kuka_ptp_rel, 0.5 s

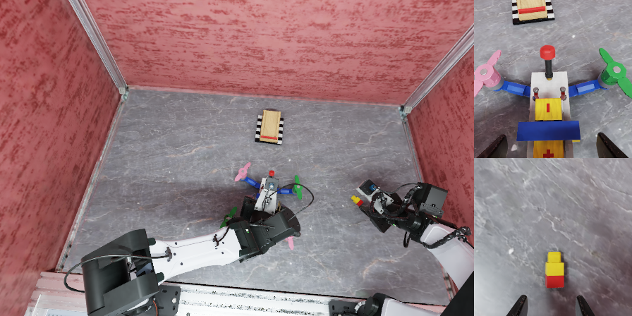R joints -19 83 37 -18 -25 -63, 308 -338 48, 52 27 -81, 70 -67 23, 39. L joints -63 98 58 -12 -37 -39, 273 -17 101, 76 -16 -63, -21 -98 0, 74. Camera 25 54 827, 47 3 -88, 8 -100 1

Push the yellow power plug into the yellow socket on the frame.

R: PTP_REL {A1 0.00, A2 0.02, A3 -0.08, A4 0.13, A5 -0.04, A6 0.00}
R: GRIP(38.8)
L: PTP_REL {A1 0.06, A2 0.02, A3 0.06, A4 0.05, A5 0.03, A6 0.04}
L: GRIP(74.3)
